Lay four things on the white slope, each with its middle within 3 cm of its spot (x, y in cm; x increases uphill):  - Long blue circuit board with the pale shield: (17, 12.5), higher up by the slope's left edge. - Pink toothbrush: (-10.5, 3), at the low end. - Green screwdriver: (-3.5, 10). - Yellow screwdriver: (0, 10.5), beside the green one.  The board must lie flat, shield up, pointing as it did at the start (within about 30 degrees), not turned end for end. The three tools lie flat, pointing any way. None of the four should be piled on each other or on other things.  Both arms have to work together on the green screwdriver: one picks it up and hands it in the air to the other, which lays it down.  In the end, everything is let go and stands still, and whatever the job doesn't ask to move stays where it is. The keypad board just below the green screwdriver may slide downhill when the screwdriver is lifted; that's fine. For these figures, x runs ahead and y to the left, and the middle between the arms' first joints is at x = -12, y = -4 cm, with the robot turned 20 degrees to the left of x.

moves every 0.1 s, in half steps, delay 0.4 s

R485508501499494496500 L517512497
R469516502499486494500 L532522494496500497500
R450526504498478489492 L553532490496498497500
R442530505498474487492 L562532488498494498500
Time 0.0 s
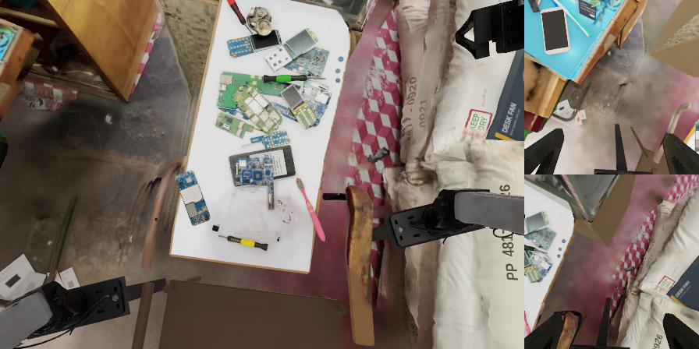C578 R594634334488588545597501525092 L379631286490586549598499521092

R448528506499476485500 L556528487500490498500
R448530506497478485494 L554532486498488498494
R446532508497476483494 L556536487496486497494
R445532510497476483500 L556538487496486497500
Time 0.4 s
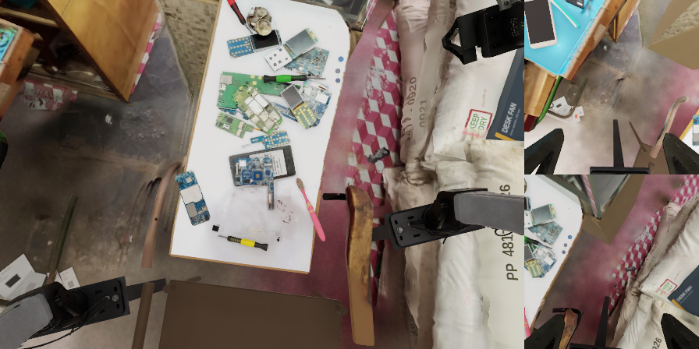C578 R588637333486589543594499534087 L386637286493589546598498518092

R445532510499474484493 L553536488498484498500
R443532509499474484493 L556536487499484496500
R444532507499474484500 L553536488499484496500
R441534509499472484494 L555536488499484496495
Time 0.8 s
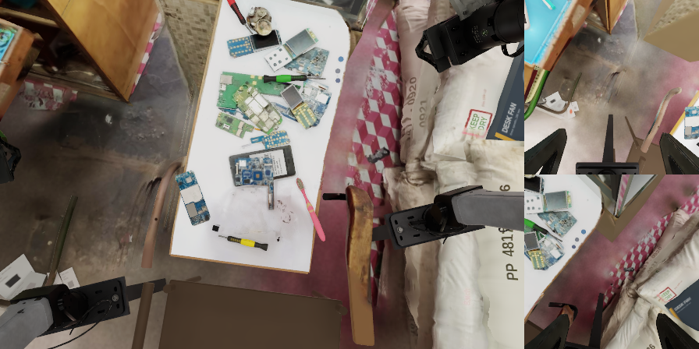C578 R578642334486591539587493548080 L398644284494591542599498517087

R441534509499472484494 L557538489499484496495
R444534507499472484500 L553536490501484496500
R442532507499472484493 L555538490501482496500
R439530508499470484493 L557540491499484496500
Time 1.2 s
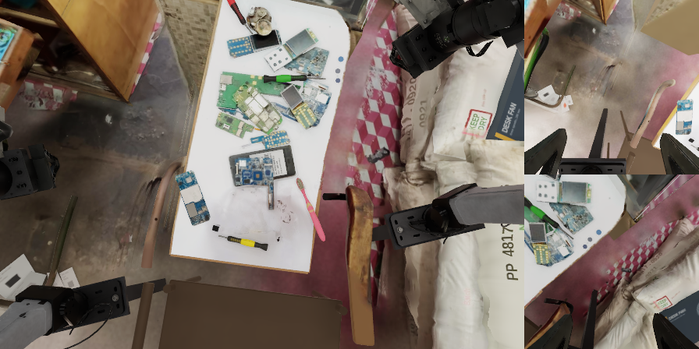C578 R568647335487593535579488561072 L409652282495592538598498518086

R439526510501470486500 L554542492497484495500
R436520516503470486494 L556546493494484497495
R431512517506468489494 L558548493494484497495
R433510517506470489500 L556544493496486497500
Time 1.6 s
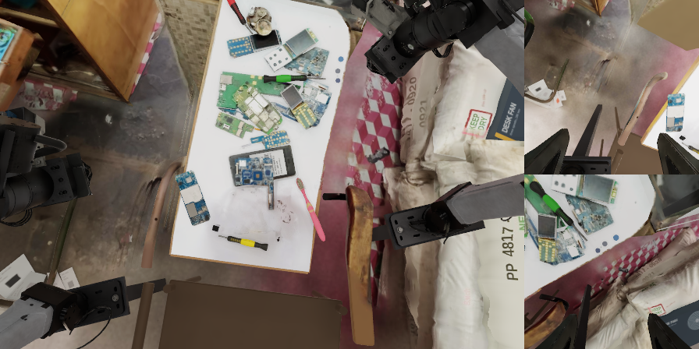C578 R558654334490595530567484573064 L420659280496593536598496520082

R431514517504470489493 L556544493496486497500
R429514517504468489493 L561546492496486497500
R432516515504470489500 L558546493494486497500
R432516513502468488494 L559548491494486497494
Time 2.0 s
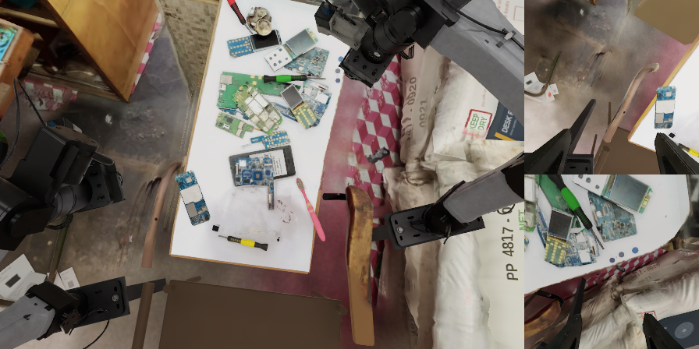C578 R548661335494597525553481583057 L431667278497595532597495522078

R430516513502468488494 L561548492495486495494
R435518512502468488500 L559546491494488497500
R433520509502468488493 L559548489494488497500
R433520511500468488493 L564550488493490495500
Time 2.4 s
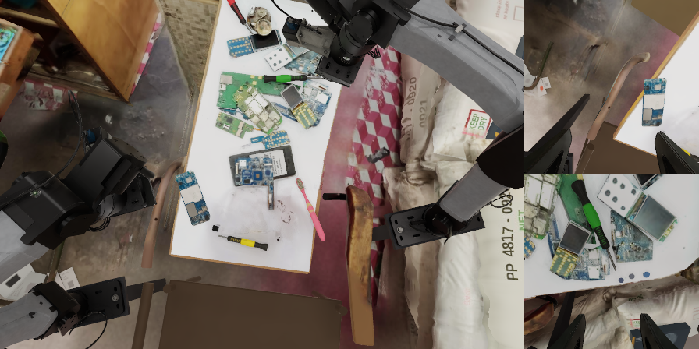C578 R538666336497597523538479590049 L442674276498596529597495524076

R433520511500468488500 L564546488493490495500
R441524511502470488495 L555548490493490496500
R449524510502474490495 L548544493495492495500
R459522510502476492500 L543538498495492493500
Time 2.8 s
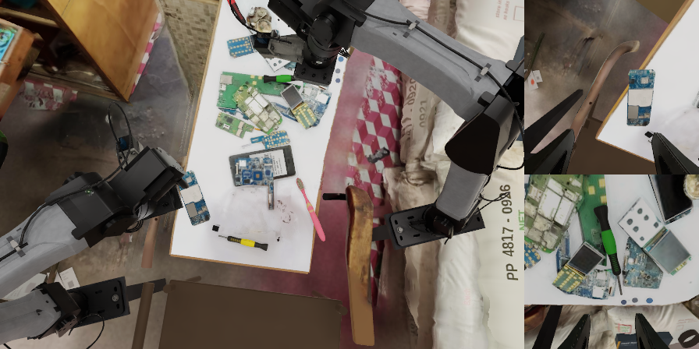C578 R527671337500598521521479595040 L453682275499596526596494527072

R465518511503480494500 L535530497495494495500
R476508508503486496500 L523520496496496497500
R480508506502490498500 L516516499
R484510509504494501500 L516514503
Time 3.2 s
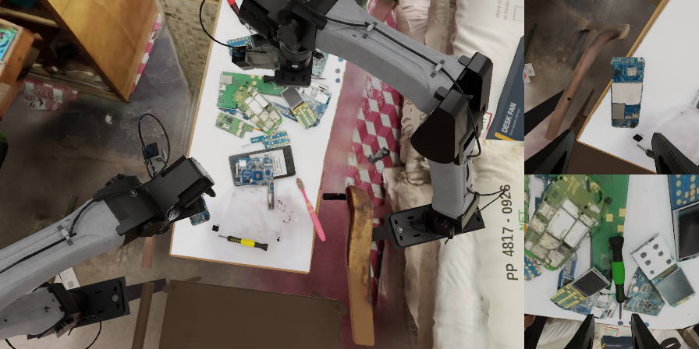C578 R519677338504598520507480598035 L461691274499597524595494529072

R486514509 L510520502
R486518507 L506524499
R493524505 L503524496
R495528503 L502522498
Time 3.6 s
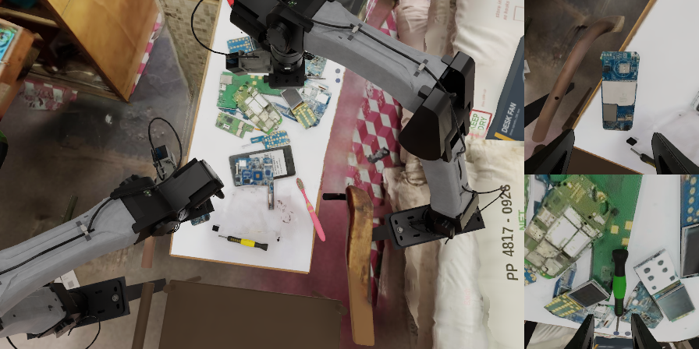C578 R516680339505598520500480598035 L464694274499597523595493531072

R495530503 L502522498
R496526501 L502518498
R498520502 L501514496
R498514502 L501510496
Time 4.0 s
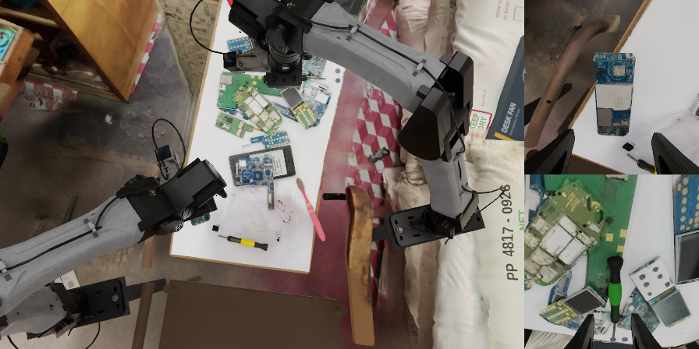C578 R515680340503598521500479598035 L465697275500597523595493531072

R498514502 L501508496
R498512502 L501508496
R498512502 L501508496
R498512502 L501508496
